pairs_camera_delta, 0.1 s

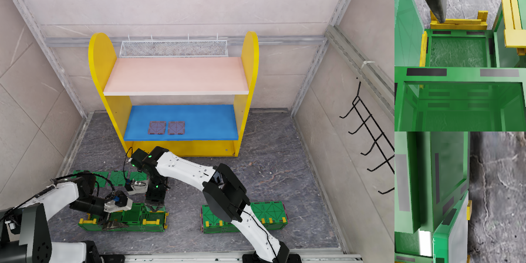R -158 266 838, -17 78 60, 1 -60 80, 73. L -254 303 803, 75 43 50, -1 77 -64, 81. Camera 888, -1 -64 -77

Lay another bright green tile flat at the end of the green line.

R: grip=-40 | L: position x=+1 y=-2 z=-1 rotation rx=+0.1 ry=+0.2 rz=-0.8 grip=-12
